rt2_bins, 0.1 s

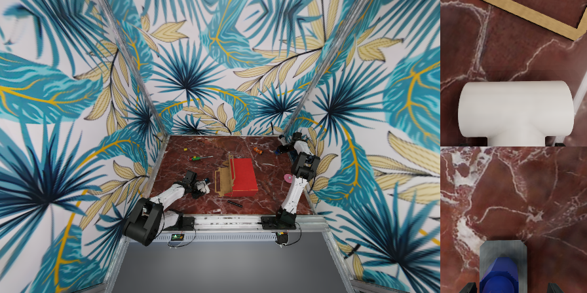R 534 -471 51, 45 13 -88, 30 -95 1, 50. L 198 176 20, 21 -42 -88, -89 -45 -1, 59. Camera -105 62 890, 63 -2 -78, -1 -100 2

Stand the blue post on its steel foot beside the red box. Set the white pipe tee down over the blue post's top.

0 128 128 128 128 128 128 116 128 128 128 128 128 128 93
